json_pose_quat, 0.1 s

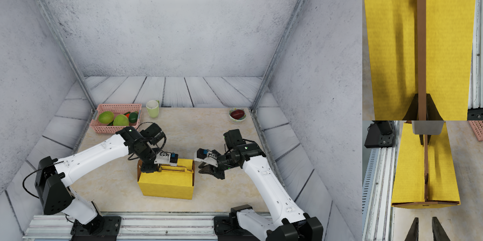R 171 -144 211, 5 74 -67, 100 -8 -1, 18. L 186 36 181, -5 -33 -94, -100 8 2, 9. Camera -145 -56 875, 66 0 -75, 0 -100 1
{"right": {"position": [0.171, -0.144, 0.211], "rotation": [0.277, -0.673, -0.620, -0.294], "gripper": 0.018}, "left": {"position": [0.186, 0.036, 0.181], "rotation": [0.131, 0.672, -0.722, 0.106], "gripper": 0.009}}

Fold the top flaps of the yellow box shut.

{"right": {"position": [0.171, -0.144, 0.210], "rotation": [0.277, -0.673, -0.619, -0.294]}, "left": {"position": [0.187, 0.037, 0.186], "rotation": [0.127, 0.670, -0.722, 0.116], "gripper": 0.024}}
